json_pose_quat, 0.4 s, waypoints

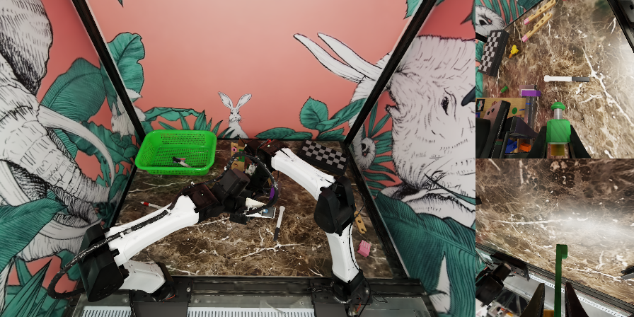R 292 14 151, -24 38 -89, 0 -92 -39, 20. L 204 -13 222, 21 -66 -73, -88 20 -43, 19. Camera -122 54 879, 64 0 -77, 1 -100 1
{"right": {"position": [0.292, 0.014, 0.151], "rotation": [0.198, -0.973, -0.025, 0.118], "gripper": 0.020}, "left": {"position": [0.204, -0.013, 0.222], "rotation": [0.107, 0.525, -0.766, 0.355], "gripper": 0.019}}

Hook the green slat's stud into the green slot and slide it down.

{"right": {"position": [0.288, -0.007, 0.184], "rotation": [0.234, -0.958, -0.154, 0.059], "gripper": 0.056}, "left": {"rotation": [0.108, 0.524, -0.767, 0.355], "gripper": 0.000}}
